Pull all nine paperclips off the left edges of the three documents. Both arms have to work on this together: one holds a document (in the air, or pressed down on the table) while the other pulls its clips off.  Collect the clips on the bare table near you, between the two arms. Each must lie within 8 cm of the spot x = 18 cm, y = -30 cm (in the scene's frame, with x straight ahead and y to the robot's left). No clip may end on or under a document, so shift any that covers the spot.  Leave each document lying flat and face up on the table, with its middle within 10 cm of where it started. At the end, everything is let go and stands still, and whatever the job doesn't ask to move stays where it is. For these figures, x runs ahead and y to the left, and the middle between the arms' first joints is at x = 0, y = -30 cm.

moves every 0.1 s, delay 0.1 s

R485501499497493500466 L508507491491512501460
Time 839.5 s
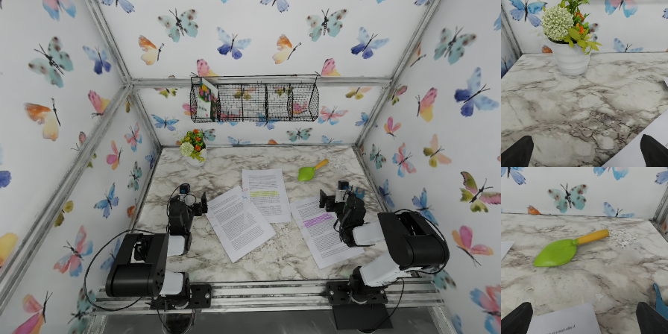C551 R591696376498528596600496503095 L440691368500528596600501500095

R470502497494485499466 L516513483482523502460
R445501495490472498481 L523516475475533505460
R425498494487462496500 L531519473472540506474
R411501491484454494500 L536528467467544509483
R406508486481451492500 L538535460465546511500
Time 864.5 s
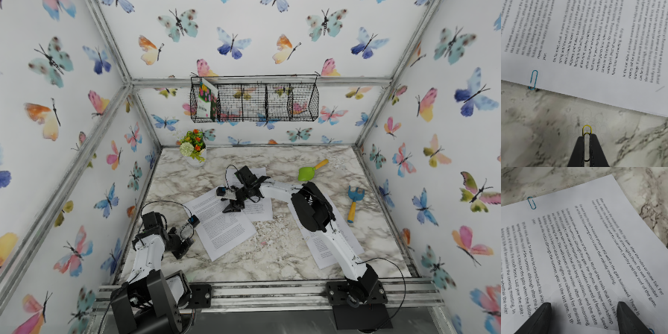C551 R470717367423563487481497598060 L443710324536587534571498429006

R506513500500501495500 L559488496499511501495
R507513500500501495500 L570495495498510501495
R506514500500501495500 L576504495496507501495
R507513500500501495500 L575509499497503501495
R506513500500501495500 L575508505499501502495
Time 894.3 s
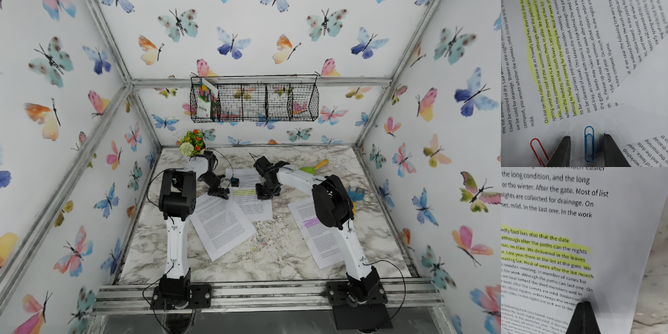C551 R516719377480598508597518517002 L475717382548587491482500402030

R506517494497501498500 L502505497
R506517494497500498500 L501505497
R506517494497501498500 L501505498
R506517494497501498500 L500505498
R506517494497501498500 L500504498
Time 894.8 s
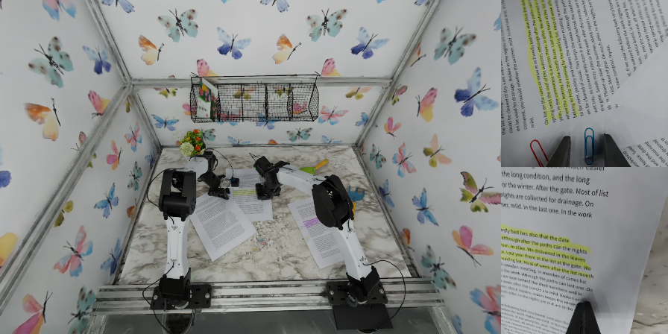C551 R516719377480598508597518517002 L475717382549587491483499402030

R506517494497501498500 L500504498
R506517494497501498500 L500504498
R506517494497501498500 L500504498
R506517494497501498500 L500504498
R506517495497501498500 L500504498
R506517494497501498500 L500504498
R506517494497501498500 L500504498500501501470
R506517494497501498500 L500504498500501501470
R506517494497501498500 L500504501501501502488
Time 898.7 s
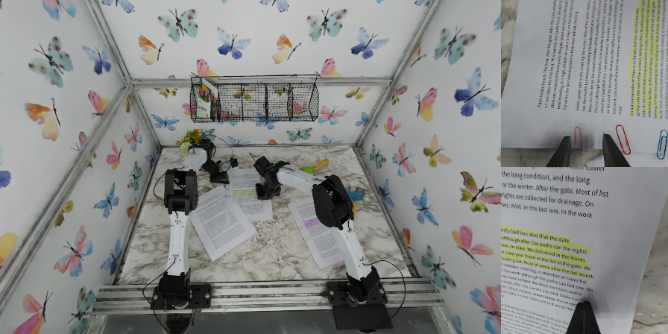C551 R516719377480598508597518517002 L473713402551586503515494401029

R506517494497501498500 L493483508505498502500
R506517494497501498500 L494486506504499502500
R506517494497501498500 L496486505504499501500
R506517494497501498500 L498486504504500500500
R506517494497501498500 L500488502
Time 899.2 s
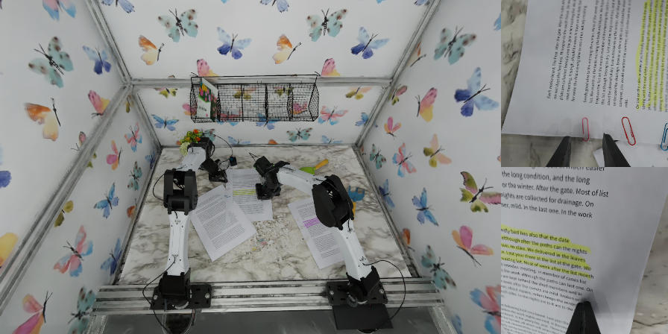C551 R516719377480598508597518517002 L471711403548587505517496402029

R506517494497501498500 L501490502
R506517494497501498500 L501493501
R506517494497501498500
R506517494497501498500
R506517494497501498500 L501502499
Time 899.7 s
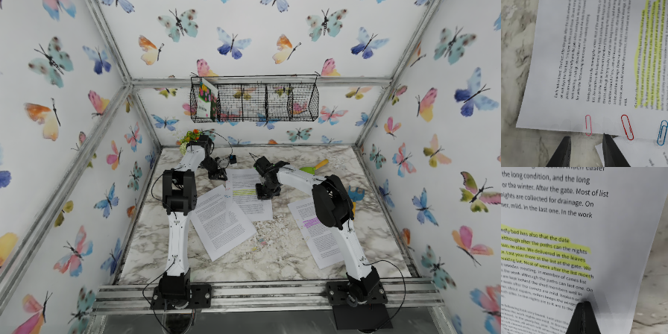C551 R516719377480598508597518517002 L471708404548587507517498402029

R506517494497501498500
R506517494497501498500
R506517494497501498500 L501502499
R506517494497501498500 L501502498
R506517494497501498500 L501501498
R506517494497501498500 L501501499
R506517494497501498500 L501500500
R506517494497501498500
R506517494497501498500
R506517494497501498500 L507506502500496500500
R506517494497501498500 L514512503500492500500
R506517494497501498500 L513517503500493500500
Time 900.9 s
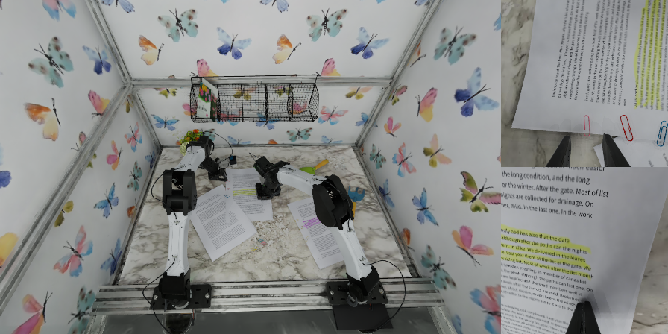C551 R516719377480598508597518517002 L471711403549587507520497402029

R506517494497501498500 L511517506501495500500
R506517494497501498500 L507513508502497501500
R506517494497500498500 L503513507502497501500
R506517494497501498500 L500516503
R506517494497501498500 L498519500
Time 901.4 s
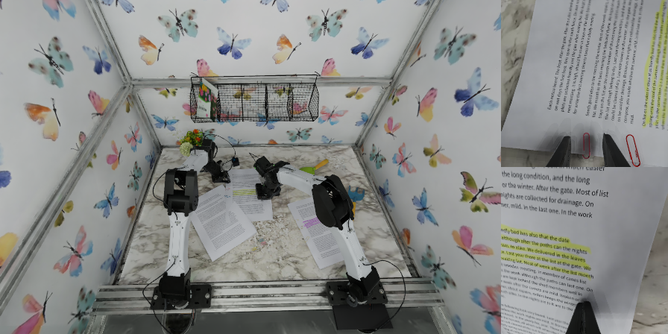C551 R516719377480598508597518517002 L474715404549587509523498403029

R506517494497501498500 L499515500
R506517494497501498500 L500511501
R506517494497501498500 L500507503
R506517494497501498500 L499505503
R506517494497501498500 L500505502
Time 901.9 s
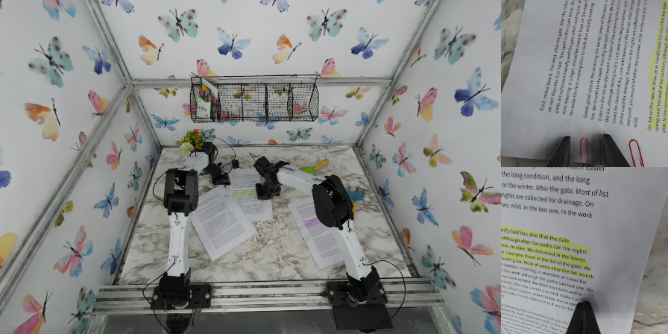C551 R516719377480598508597518517002 L474717403549587510523498403029

R506517494497501498500 L500506501
R506517494497501498500 L499506501
R506517494497501498500 L499506501
R506517494497501498500 L499505499
R506517494497500498500 L500505499
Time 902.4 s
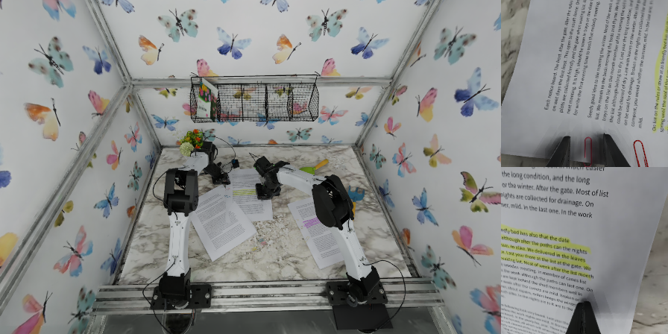C551 R516719377480598508597518517002 L473717404548587511525499403029

R506517494497501498500 L500505498
R506517494497501498500 L501504498
R506517494497501498500 L501504498
R506517494497501498500 L500504499
R506517494497501498500 L500504499
R506517494497501498500 L500504499
R506517494497501498500 L500504499
R506517494497501498500 L500504499
R506517494497501498500 L500503499
R506517494497501498500 L500503499
R506517494497501498500 L500503499
R506517494497501498500 L500503499
R506517494497501498500 L500503499
R506517494497501498500 L500503499
R506517494497501498500 L500503499499500500478
R506517494497501498500 L500503499499500500478
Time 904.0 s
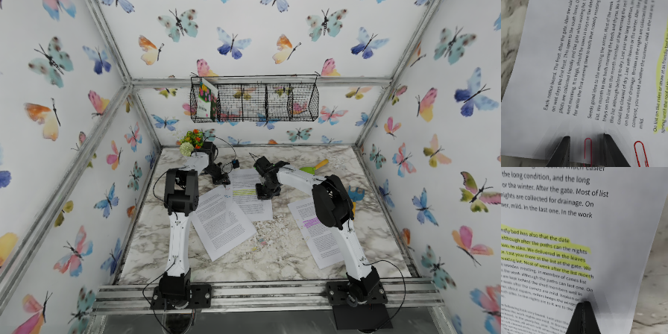C551 R516719377480598508597518517002 L474717403548587510524497403019

R506517494497501498500 L499503502501500501489
R506517494497501498500 L498503501
R506517494497501498500 L499503500
R506517494497501498500 L499503500
R506516495497501498500 L499503500
R506517494497501498500 L499503500
R506517494497501498500 L499503500
R506517494497501498500 L499502500
R506517494497501498500 L499502500
R506517494497501498500 L499502500
R506517494497501498500 L499502500
R506517494497501498500 L499502500
R506517494497501498500
R506517494497501498500
R506517494497501498500
R506517494497501498500
R506517494497501498500
R506517494497501498500 L499496500499500500493
R506517494497501498500 L499490500499500500493
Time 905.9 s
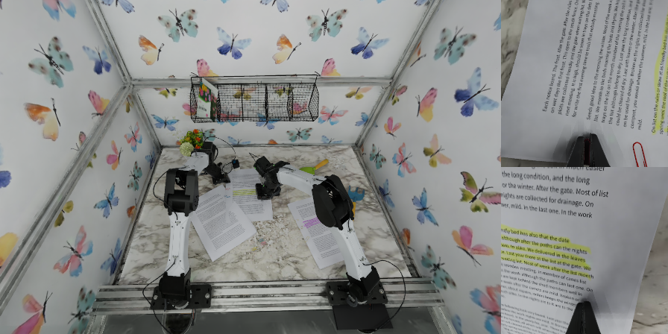C551 R516719377480598508597518517002 L474717404549587510525498403007

R506517494497501498500 L493490503500500500494
R506517494497501498500 L488491506500500500494
R506517494497501498500 L482490510501500500494
R506517494497501498500 L477490514
R506517494497501498500 L471486518
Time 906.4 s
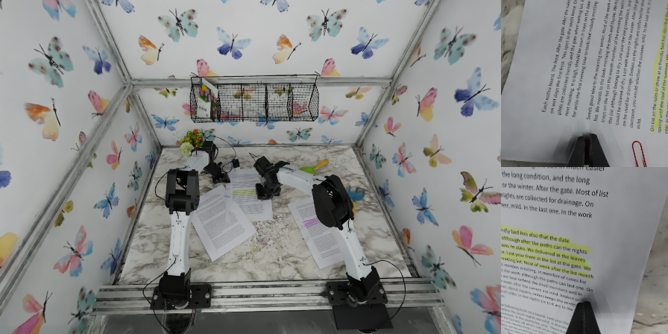C551 R516719377480598508597518517002 L474717404549587506523493403007

R506517494497501498500 L466482521504499501494
R506517494497501498500 L464477522506498502494
R508517492496501497500 L464472520507497502494
R510517490495501496500 L471472514506498502494
R512517488494501495500 L478472511507498502494
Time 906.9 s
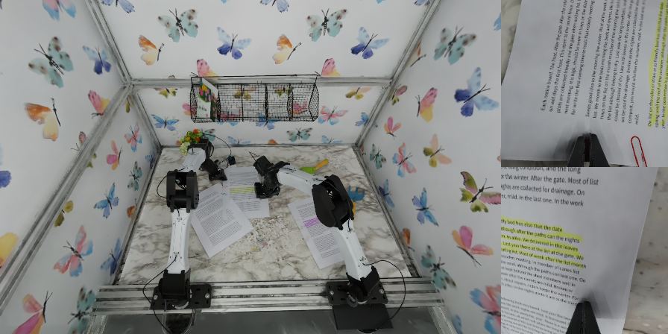C551 R514718379476596512596521518002 L469717407550587503522491403007

R513517487494501495500 L480472511507498501494
R513516487494501494500 L481473511507497501494
R513516487494501494500 L481472512508497501494
R513516487493501494500 L484473511507498501494
R513516487493501494500 L492473508506499500494
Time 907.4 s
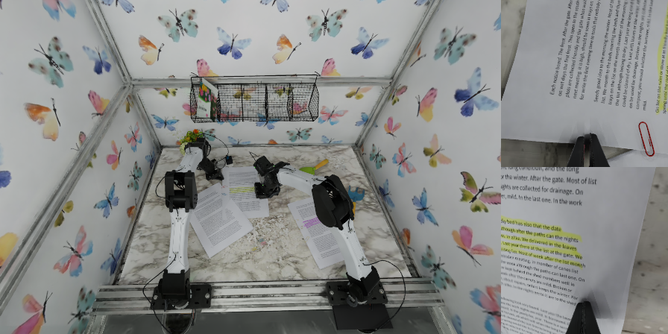C551 R514718379476596512596522518002 L463717409547588506525493403007

R513516487493501494500 L502474505506501498494
R513516487493501494500 L509478501504502497494
R513516487493501494500 L509483499502502497494
R513516487493501494500 L508491497500501497494
R513516487493501494500 L508498496499501497494
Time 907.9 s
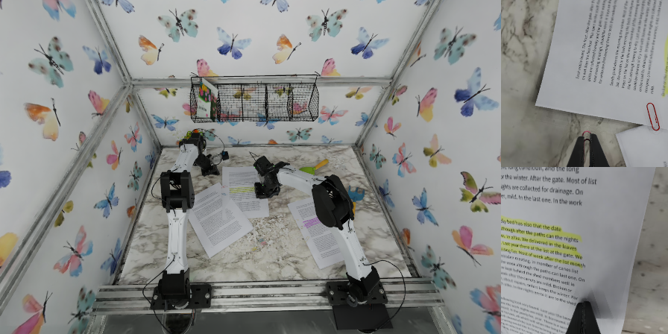C551 R514718379476596512596522518002 L461710411546588512525500403007

R513516487493501494500 L507501497499501497494
R513516487493501494500 L505501497
R513516487493501494500 L502501499
R513516487493501494500
R513516487493501494500
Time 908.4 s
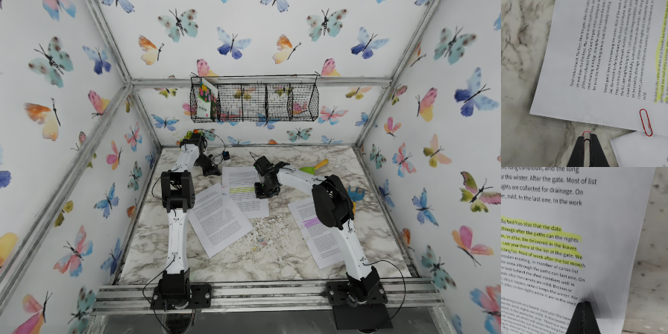C551 R514718379476596512596522518002 L463710410548587510524498403007

R513516487493501494500
R513516487493501494500
R513516487493501494500
R513516487493501494500
R507508493493501494500 L505491484
R501500499493501494500 L510483469500499501494
R502493499494501495500 L519482447501497501494
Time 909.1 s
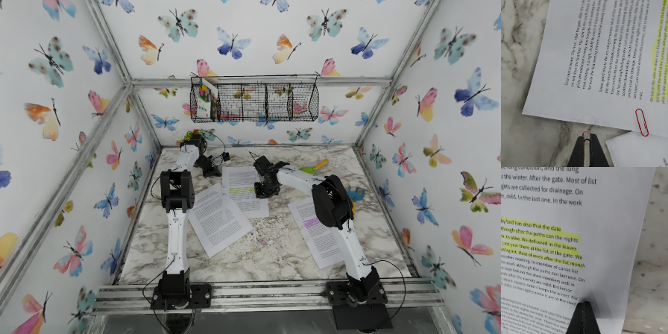C551 R514718379478597509596520517002 L463711403548587506524493403007

R503486497496501496500 L526483442505496501494
R503475498 L531492437506495501494
R500464500 L531499440506493501494
R496454504 L532504443506492501494
R495451504503500502500 L532504444506491502494
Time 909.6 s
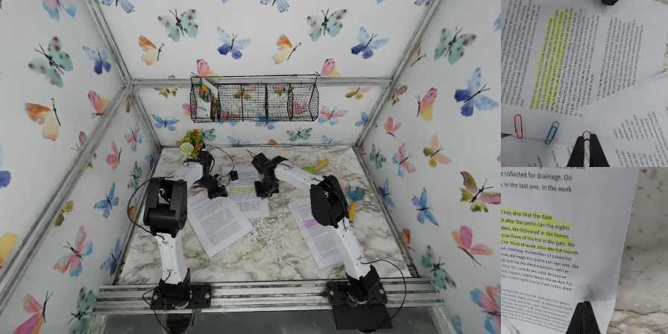C551 R515713378484599504597515516002 L477706369549587506524493403007

R507458505502503502500 L536502446505490502494
R518466506502505502500 L539501447505489502494
R520482506502506502500 L542502448504488502494
R516488508503505503500 L543504448503487502494
R505489509506503505500 L537509460503486501494
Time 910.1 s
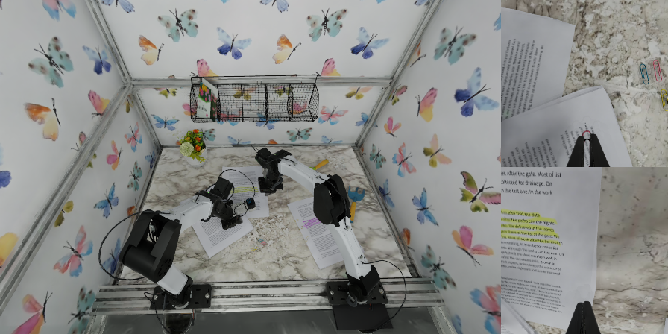C551 R523712378488599499599512511002 L495705338548587508525496403007

R496488512509502507500 L530515471503485501494
R491488512510501507500 L519521489503485501494
R489486514510500508500 L512523501503487501494
R488479516511500508500 L507522511504489500494
R488474516510500508500 L505524513504491501494
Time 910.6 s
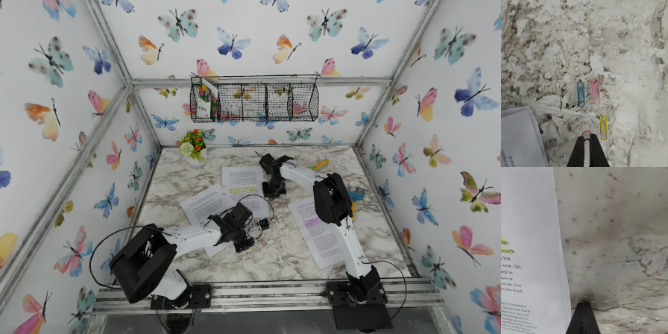C551 R525719377489599499599511510002 L504711326547587511531496405007

R488474514510500507500 L503520512503493501494
R488474513509500507500 L503513511503495501494
R490474511508500506500 L503507512504495501514
R490474512508500506500 L502506511503496502514
R491475510507500506500 L500507509502496502512
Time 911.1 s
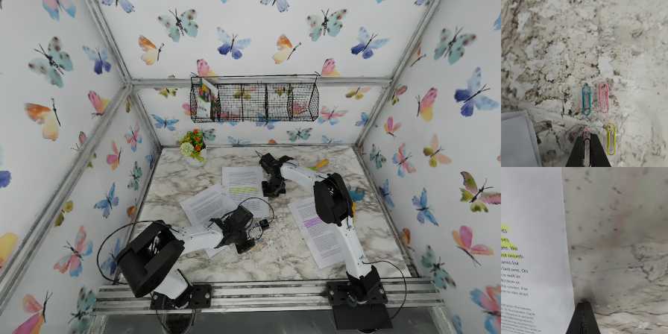C551 R524718379486599502599513510002 L505714327548587514534497406019

R493479508506500505500 L500508509502496502500
R495487505503500503500 L500506508502497502500
R498497501 L500503506502498501500
R500503499 L500500503
R500504499 L501499502
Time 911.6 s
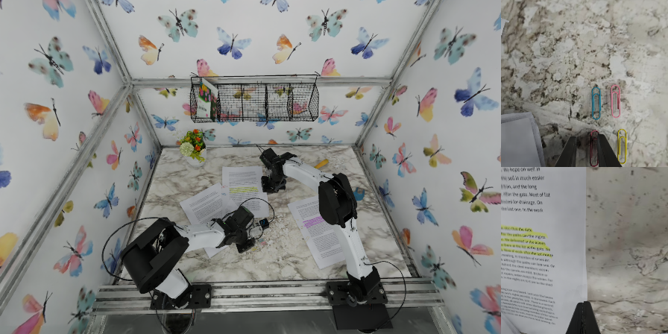C551 R522712381482598508598517511002 L504716329546587517537499407020

R500504499
R500504499
R500504499
R500505498
R500505498
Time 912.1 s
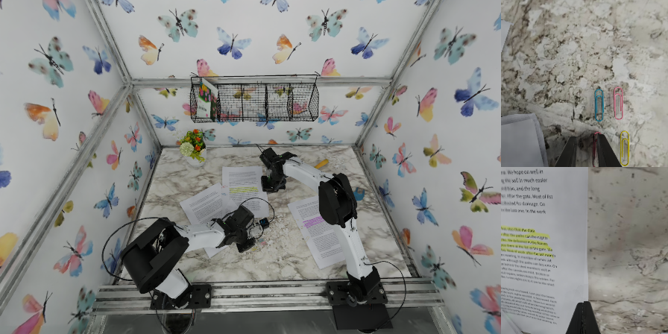C551 R522711382482598509598517511002 L504716329546587517537499407020

R501506498
R501506498
R501506499
R501505499
R501503499
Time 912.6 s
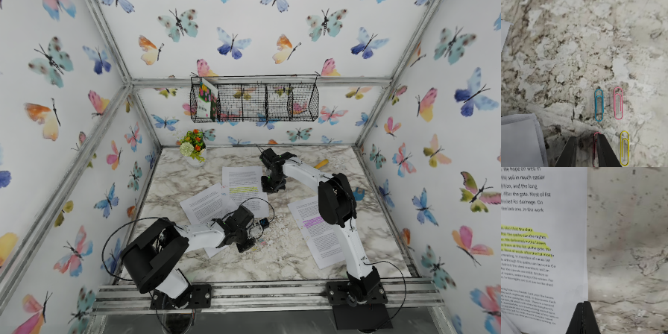C551 R522712381483598507598517511002 L504716329546587517537499407020

hold
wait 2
L495483507499500500510
L491466515499501500510
L479466538500508500506
L468474556501516499500
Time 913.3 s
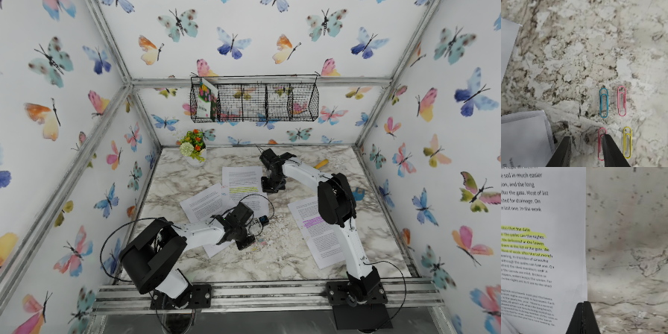C551 R522712381483598507598517511002 L503710335546587517537499407030

L457492563499523501500
L456506557497529502500
L459507551497533501500
R499498501 L462501551498534499500
R499498501 L464498549498533498500
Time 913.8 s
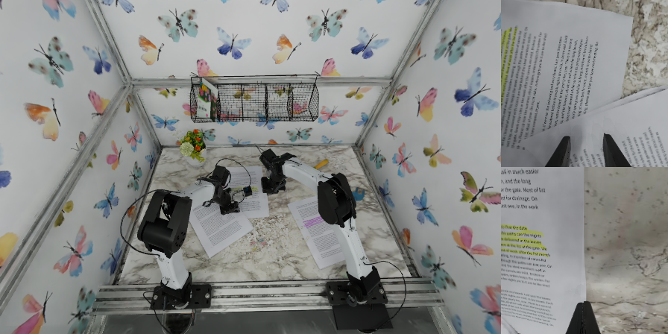C551 R523713381483598507598516511002 L484709368546588509517501401030

R499498501 L465498544497532498500
R499498501 L473502524495526498500
R499498501 L481505508493520498500
R499498501 L490509491491513497500
R499498501 L494511489492508497500
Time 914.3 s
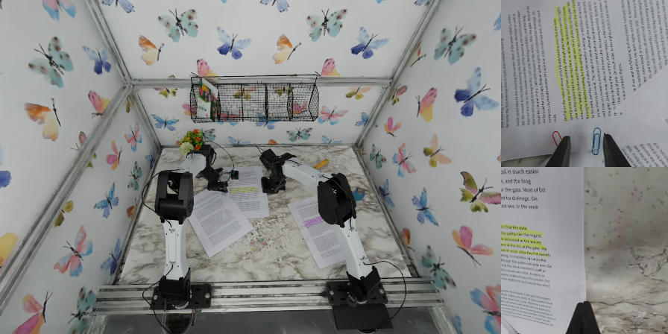C551 R523713381483598507598516511002 L472710388546589499491504400030

R500498501 L498513488493505497500
R499498501 L499514490494503497500
R500498501 L499512492495502497500
R500498501 L499510493496501497500
R499498501 L499508494497500497500
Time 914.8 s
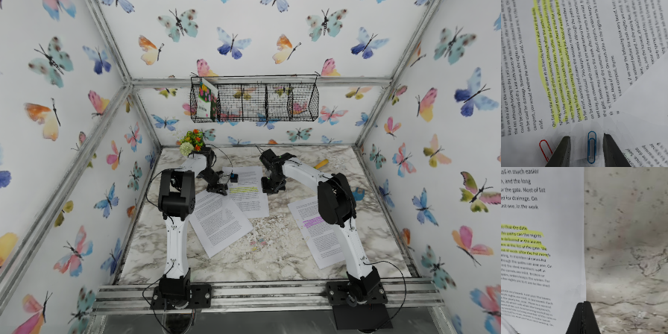C551 R523713381483598507598516511002 L472715386546589494487501401030

R499498501 L499509494497500497500
R500498501 L498512492496500497500
R500498501 L498514491495500497500
R500498501 L498513490495500497500
L498510490495500497500
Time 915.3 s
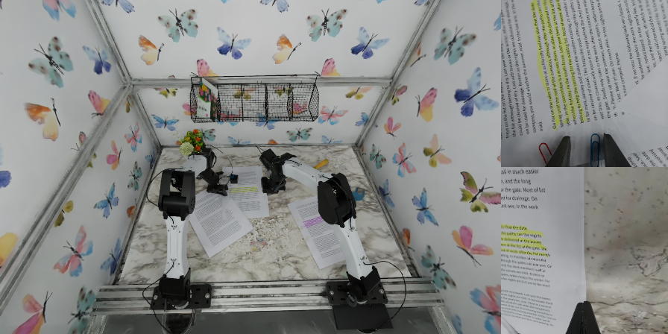C551 R523713381483598507598516511002 L472717387546589495486502401030

L498507491495500497500
L498506491496500498500
L498506491496500498500
L498506491495500498500
L499506491496500498500
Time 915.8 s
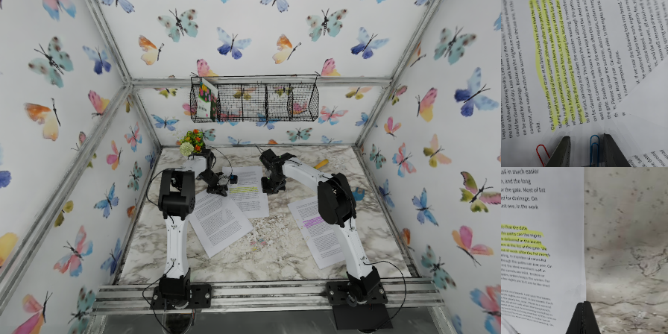C551 R523713381483598507598516511002 L472717387548588495487502401030

L499506491496501500500
L499506491496500500500
L499506491496501501500
L499506491496500502500
L498506492496500502500
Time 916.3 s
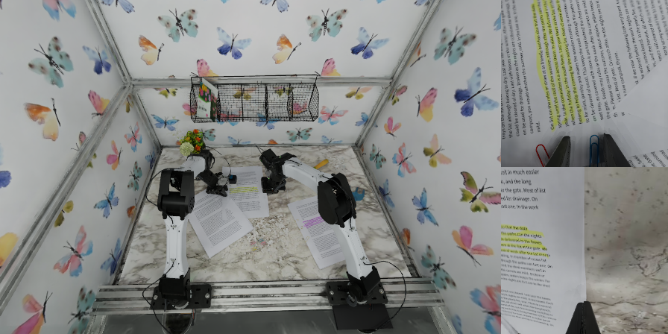C551 R522713381483598507598516511002 L472717386550586495487502401030

L498506492496500502500
L496505493496500502500
L497506493496500502500
L497505493496500502500
L497505493496500502500
L497505493496500502500
L497505494497500502500
L497505495497500502500
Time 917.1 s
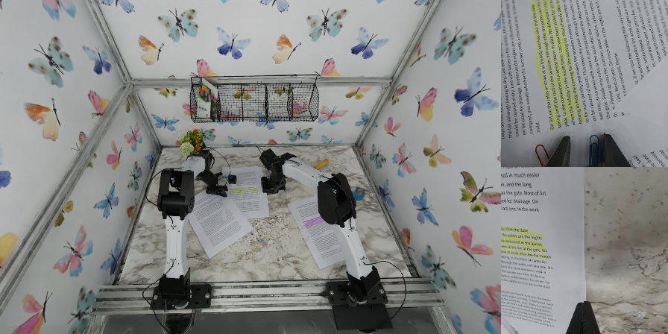C551 R522713381483598507598516511002 L472717386550586495487501401030

L497505495497500502500
L497505495497500502500
L497505495497500502500
L497505496497500502500
L498505496498500502500
L498505496
L498505496
L498504497
L498505497
L498504497
L497505497
L498505497
L498504497
L498504497
L497505494498500502481
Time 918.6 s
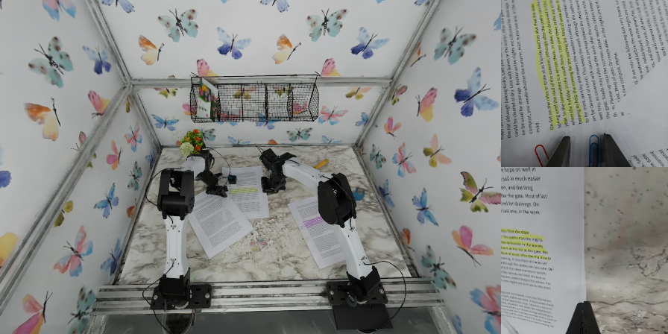C551 R522713381483598507598516511002 L472717385550586494487501401030

L497504490498500502481
L497504494500500502486
L498504499
L498504499
L498504498
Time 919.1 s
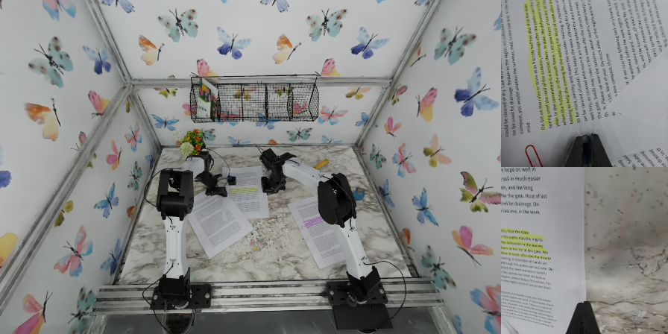C551 R522713381483598507598516511002 L472717384551585493487499401009

L498504498
L497504497
L497504497
L498504497
L498504497499500503500
L497504497
L497504497499500503500
L497504497499500503500
L498504497499500503500
L497504497499500503500
L498504497499500503500
L498504497499500503500
L498504497499500503500
L497504497499500503500
L497504497499500503500
L497504497499500503500
R499501501 L499500499499500503500
R499501502 L500496500499500503500
R499502502 L506496502499500503500
R500505502 L511496504
R501507500 L517496507
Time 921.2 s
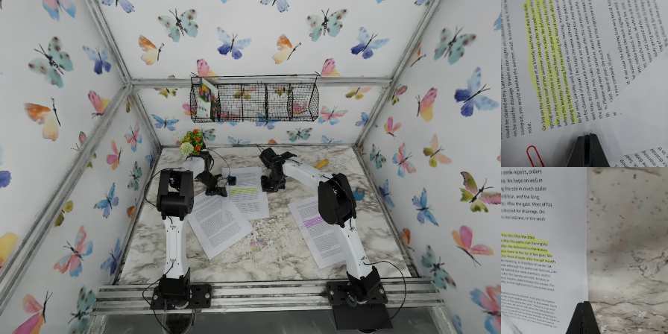C551 R522711382482598508598517511002 L472717383550586491487497401007

R501508500 L522496509
R501510500 L527496512
R501511500 L531496514503500499500
R501513500 L532496517505500498500
R502515498497500498500 L531496518506500497500
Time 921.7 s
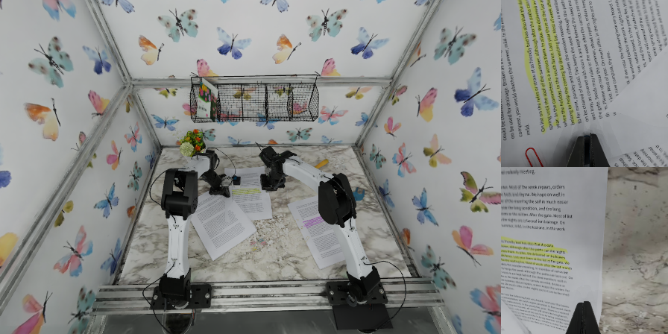C551 R521709384480597511598518511002 L477717383546588487487492401007

R503526497496500498500 L526496518506499497500
R504535496496500497500 L521496518507499496500
R505540494496500497500 L518496518507499496500
R507543491495500497500 L517496518508500496500
R507542491495500497500 L517496518508500496500
